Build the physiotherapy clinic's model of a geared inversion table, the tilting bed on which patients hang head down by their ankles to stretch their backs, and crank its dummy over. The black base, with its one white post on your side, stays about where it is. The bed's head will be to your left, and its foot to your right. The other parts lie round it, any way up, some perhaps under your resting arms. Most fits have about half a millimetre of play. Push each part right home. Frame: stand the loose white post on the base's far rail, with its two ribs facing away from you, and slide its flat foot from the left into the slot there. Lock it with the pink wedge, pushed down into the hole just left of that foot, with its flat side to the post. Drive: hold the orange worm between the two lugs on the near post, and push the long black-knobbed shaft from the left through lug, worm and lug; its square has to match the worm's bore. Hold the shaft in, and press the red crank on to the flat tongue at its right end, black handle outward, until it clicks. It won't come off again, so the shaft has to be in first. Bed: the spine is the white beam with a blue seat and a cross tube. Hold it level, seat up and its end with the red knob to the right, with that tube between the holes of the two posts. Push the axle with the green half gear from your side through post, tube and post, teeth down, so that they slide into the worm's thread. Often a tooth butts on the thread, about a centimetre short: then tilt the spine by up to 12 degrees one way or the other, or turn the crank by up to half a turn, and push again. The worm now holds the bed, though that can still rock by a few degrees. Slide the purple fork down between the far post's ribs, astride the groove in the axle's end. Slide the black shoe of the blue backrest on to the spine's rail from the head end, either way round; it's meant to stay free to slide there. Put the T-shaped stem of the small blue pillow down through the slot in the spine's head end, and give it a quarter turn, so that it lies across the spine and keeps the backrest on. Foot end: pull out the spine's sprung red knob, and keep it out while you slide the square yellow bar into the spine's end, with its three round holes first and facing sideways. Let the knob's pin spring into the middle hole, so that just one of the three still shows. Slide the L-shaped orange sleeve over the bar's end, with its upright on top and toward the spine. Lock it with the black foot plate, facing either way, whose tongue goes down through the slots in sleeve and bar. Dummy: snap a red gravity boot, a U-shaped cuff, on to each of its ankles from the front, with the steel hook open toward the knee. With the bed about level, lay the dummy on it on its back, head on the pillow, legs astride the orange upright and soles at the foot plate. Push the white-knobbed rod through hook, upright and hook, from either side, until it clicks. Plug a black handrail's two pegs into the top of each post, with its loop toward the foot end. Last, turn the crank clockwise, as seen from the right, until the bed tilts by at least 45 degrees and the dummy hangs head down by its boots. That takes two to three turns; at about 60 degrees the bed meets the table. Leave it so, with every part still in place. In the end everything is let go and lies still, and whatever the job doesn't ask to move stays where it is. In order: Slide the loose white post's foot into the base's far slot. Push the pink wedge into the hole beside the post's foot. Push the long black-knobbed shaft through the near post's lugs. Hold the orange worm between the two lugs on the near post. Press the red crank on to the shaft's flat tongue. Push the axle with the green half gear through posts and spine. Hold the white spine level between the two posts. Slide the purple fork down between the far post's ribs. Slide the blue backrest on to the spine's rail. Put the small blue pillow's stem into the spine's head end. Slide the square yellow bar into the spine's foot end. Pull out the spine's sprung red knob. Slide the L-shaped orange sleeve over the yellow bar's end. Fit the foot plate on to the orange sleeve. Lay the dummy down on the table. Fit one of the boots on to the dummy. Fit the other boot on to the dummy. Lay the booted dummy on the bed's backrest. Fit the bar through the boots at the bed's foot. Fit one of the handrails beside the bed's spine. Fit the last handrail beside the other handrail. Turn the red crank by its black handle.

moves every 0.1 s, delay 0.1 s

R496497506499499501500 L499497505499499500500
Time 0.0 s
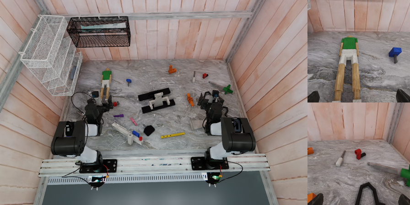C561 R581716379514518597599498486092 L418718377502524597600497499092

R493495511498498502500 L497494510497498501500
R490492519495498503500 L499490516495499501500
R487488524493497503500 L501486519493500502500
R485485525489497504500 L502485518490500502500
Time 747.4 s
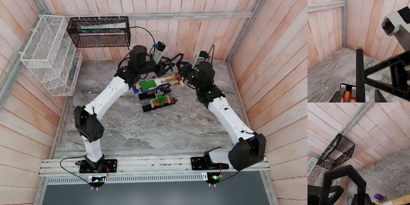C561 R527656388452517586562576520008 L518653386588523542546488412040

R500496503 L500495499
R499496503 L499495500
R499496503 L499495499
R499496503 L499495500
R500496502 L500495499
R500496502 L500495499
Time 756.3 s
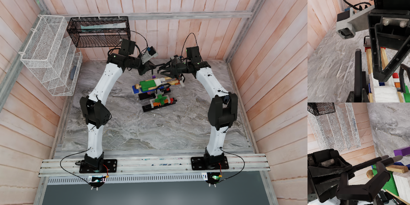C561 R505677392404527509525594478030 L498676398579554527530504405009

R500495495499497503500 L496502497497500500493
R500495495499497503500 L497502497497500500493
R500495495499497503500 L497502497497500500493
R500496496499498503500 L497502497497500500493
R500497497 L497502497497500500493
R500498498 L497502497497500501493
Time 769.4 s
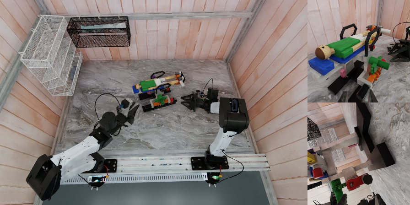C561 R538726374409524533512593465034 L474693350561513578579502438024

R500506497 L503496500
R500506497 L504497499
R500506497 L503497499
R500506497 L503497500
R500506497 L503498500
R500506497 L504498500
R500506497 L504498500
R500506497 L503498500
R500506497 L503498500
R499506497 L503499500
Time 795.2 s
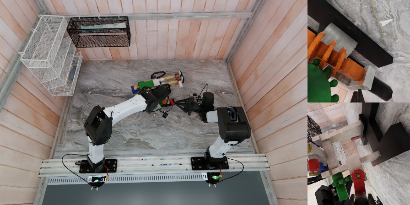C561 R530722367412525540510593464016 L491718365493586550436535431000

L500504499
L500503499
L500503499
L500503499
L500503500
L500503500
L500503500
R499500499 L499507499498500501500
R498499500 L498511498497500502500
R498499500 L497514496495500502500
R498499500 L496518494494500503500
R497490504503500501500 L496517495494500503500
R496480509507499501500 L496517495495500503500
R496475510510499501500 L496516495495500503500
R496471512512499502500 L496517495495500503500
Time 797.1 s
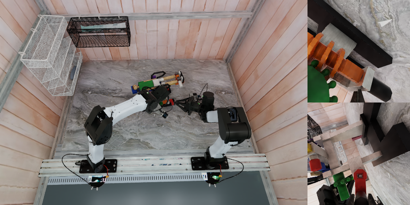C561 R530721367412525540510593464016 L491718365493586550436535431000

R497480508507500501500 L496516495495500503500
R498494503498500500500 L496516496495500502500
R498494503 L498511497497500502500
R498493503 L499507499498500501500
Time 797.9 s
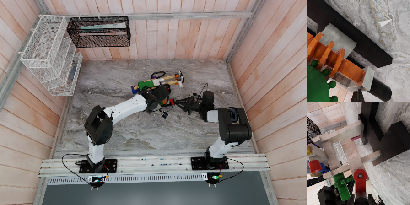C561 R530721367412526539510592462016 L491718365493586550436534431000

R498493503 L499503500
R498493503 L499503500
R498493503 L499503500
R498493503 L499503500
R498493503 L499503500
R498493503 L499503500
R498493503 L499503500
R498493503 L499503500
R498493503 L499503500
R498493503 L499503500
R498493503 L499503500
R498493503 L498506499498500501500
R498493503 L497509498497500501500
R498486506506500501500 L497513496495500502500
R499479508510499501500 L496518494494500503500
R497468513514499502500 L496517495494500503500
R496457518517500502500 L496517495494501503500
R496457522517501501500 L496517495494501502500
R497458525516502501500 L496517495494500502500
R497463528514503500500 L496517495494500502500
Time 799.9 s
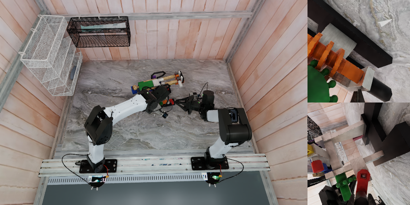C561 R530719368412526539510592463016 L491718365493586550436534431000

R498469529512504500500 L496517495494500503500
R499472531511505499500 L496517495494500503500
R500475532510506499500 L496517495494500502500
R500478534510507499500 L496517495494500502500
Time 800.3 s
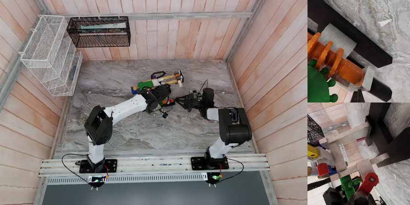C561 R529717370412526539510592462016 L491718365493586550436534431000

R501482535509507498500 L496517495494500502500
R501484537510508498500 L496517495494500502500
R501486538510508498500 L496517495494500502500
R501491537509508497500 L496517495494500502500
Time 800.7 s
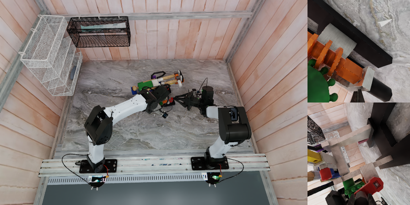C561 R529716373412526539510592461016 L491718365493586550436534431000

R501496537508509497500 L496517495494500502500
R502501535506509497500 L496517495494500502500
R502506533505509496500 L496517495494500503500
R503511531503509496500 L496517494494500503500
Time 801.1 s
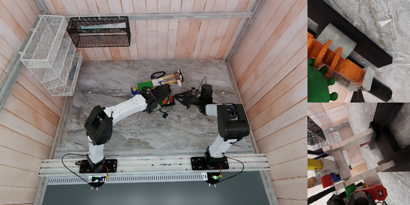C561 R528717376411525539510592462016 L491718365493586550436534431000

R503516528501509496500 L496517495494500502500
R503520525500509496500 L496517495494500502500
R503524522498509495500 L496517495494500502500
R503529518496508495500 L496517495494500502500
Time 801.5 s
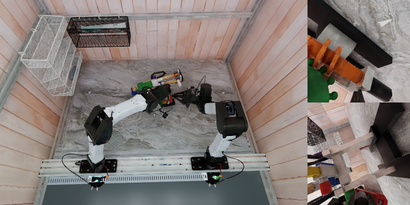C561 R527718378411524538509592462016 L491718365493586550436534431000

R503533515494508495500 L496517495494500502500
R503539509492507495500 L496517495494500502500
R503544503490507495500 L496517495494500502500
R503546500489506495500 L496517495494500502500
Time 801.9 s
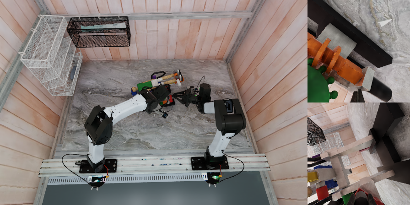C561 R527720380411524538509593464016 L491718365493586550436534431000

R502548496487505495500 L496517495494500503500
R502549492486505496500 L496517494494500503500
R502550488485504496500 L496517495494500502500
R502550485485503496500 L496517495494500502500
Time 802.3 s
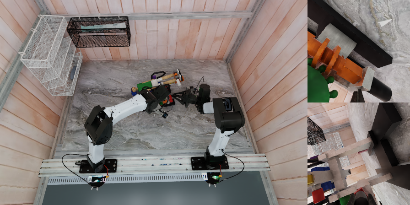C561 R527722380410522539509594466016 L491718365493586550436534431000

R502551482483502497500 L496517495494500502500
R502551478483502497500 L496517495494500502500
R502551475482501498500 L496517495494500502500
R502549472482500498500 L496517495494500502500
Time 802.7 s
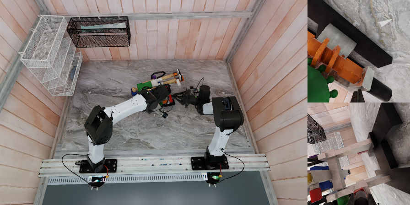C561 R527722380411521540509595470016 L491718365493586550436534431000

R501547469481499499500 L496517495494500502500
R501545467481498499500 L496517495494500502500
R500541465482497500500 L496517494494500503500
R501538469483497500500 L496517494494500503500
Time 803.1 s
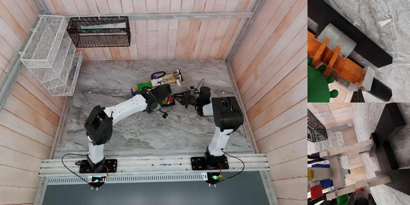C561 R527722380411519541508596474016 L491718365493586550436534432000

R501534474485498499500 L496517495494500502500
R502531480486500499500 L496517495494500502500
R503529485487501498500 L496517495494500502500
R502531485486501498500 L497513496496500502500
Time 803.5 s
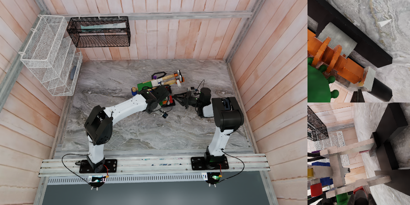C561 R528722379411518542508597476016 L491718365493587550435534432000

R502532484486501499500 L498508498497500501500
R502532484485501499500 L498506499498500501500
R502532484485501499500 L499503500499500500500
R502533484485501499500 L499504500
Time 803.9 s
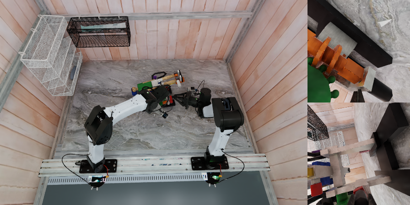C561 R528722379411518542508597477016 L491718365493587550435534432000

R502533484484501499500 L499504500
R502533484484501499500 L499504499
R502533484484501499500 L499504500
R502533484484501499500 L499504499
R502533484484501499500 L499504499
R502533484484501499500 L499504500
R502533484484501499500 L499504500
R502533484484501499500 L499504499
R502533484484501499500 L499504499
R502533484484501499500 L499504500
R502533484484501499500 L499504500
R502533485484501499500 L499504500
R500500500500500500500 L500500500500500500500
hold
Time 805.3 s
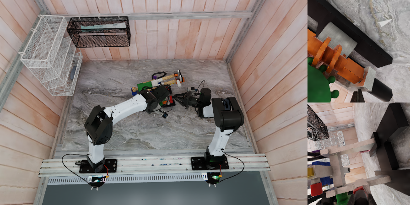C561 R528722379411518543508597477016 L491718365493587550435534432000

hold
R500503500
R500505500
R500505500
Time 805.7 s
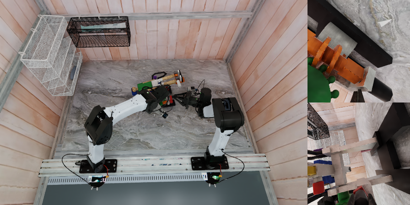C561 R528721378411517542508597478016 L491718365493587550435534432000

R500505500
R500505500
R500505500
R500505500
R500505500
R500504500
R500504500
R500504500
R500504500
R500504500
R501504500
R500504500
R500504500
R500504500
R500504500
R500504500
R500504500
R500503500
R500501500500500500500
R500500500
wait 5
R501508500488504498505 L499505498499500501505
R503516501477509496500 L498510497497500501500
R506522501475510495500 L497513495496500502500
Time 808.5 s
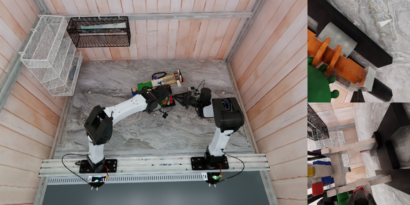C561 R528721378411519542508597475015 L491718365493587550435534432000

R508528500477511495500 L496517494494501502500
R508534499480510495500 L496517494494501502500
R509539497481510495500 L496517494494501502500
R508541493481508495500 L496517494495500502500
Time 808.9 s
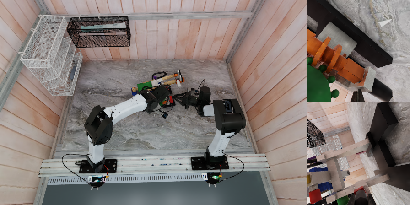C561 R528723379413524543509593465015 L491718365493587550435534432000

R507544490481507496500 L496517494495500502500
R505546485481505497500 L496517494494500502500
R504545482481503498500 L496517494494500502500
R502539481483502499500 L496517494494500502500
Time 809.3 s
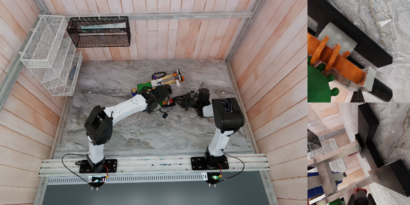C561 R528729376413528541509590458015 L491718365493587550435534432000

R501532485487502498500 L496517494494500502500
R501533481487501499500 L496517494494500502500
R500533478486499499500 L496517494494500502500
R500532475486498500500 L496517494494500502500
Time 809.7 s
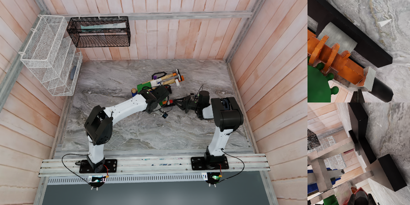C561 R528730374412526540508591459015 L491718365493587550435534432000

R499531473485498500500 L496517494494500502500
R499526472487497500500 L496517494494500502500
R498521472488497501500 L496517494494500502500
R498518472490497501500 L496517494494500502500
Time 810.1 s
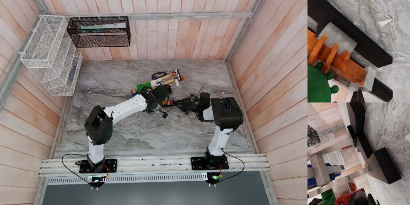C561 R528731372411524539508592461015 L491718365493587550435534432000

R497515471491496501500 L496517494494500502500
R497512471491495502500 L496517494494500502500
R497509471491494502500 L496517494495500502500
R496507471491494502500 L496517494494500502500
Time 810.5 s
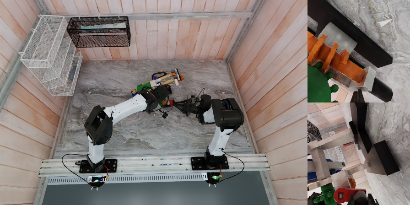C561 R529730369411522540507593464015 L491718365493587550435534432000

R495505469491493502500 L496517494494500502500
R495501471493492503500 L496517494494500502500
R495498473494492503500 L496517494494500502500
R496496479496494502500 L496517494494500502500
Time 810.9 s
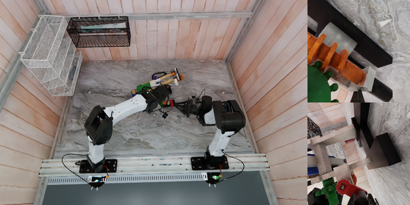C561 R530728367411522541507594466015 L491718365493587550435534432000

R497494484498496501500 L496517494494500502500
R500498491497500499500 L497513495496500502500
R502502498497503498500 L498509497497500501500
R502503498496503498500 L499506498498500501500
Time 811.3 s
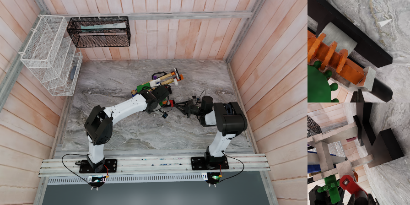C561 R530727366412522542508594466015 L491718365493587550435534432000

R502503498497502499500 L499504499499500500500
R501502498497502499500 L499504499
R501502498497502499500 L499504499
R501503498497501499500 L499504499
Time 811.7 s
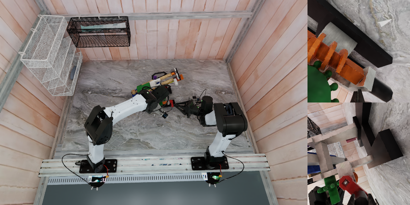C561 R530727366412523542508594466015 L491718365493587550435534432000

R501502497497501499500 L499504499
R501502498497501499500 L499504499
R501503498497501499500 L499504499
R501503498497501499500 L499504499
R501503498497502499500 L499504499
R501503498497501499500 L499504499
R501503498497501499500 L499504499
R501503498497501499500 L499504499
R501503498497501499500 L499504499
R501503498497501499500 L499504499
R501502498497501499500 L499504499
R501503498 L499504499
R501503498 L499504499
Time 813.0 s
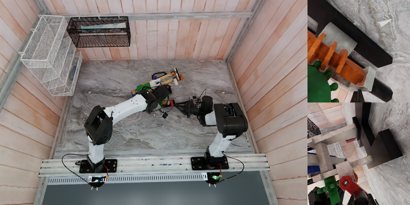C561 R530727366413524543508593465015 L491718365493587550435534432000

R501503498 L499504499
R501503498 L499504499
R498499495498498501500 L499507498498500501500
R495495493499496502500 L498509497497500501500
R493492490499494503500 L497513495496500502500
R491490486500492504500 L496517494494501502500
